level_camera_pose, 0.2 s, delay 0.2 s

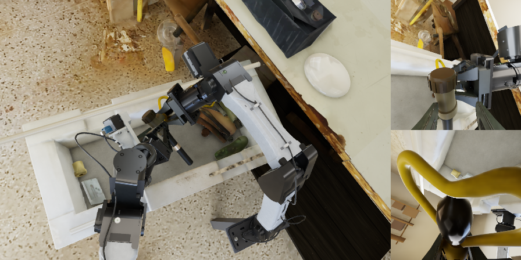R 33 694 248, -67 68 -28, 66 38 -64, 27. L 22 636 199, 31 38 87, 63 -77 11, 47. Camera 1095, 17 94 30, 98 -18 0
R508674312433568472566538436027 L505659300531538587563423511047

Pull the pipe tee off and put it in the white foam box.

R507672311431566470566540436000 L504663302528541587563424516048
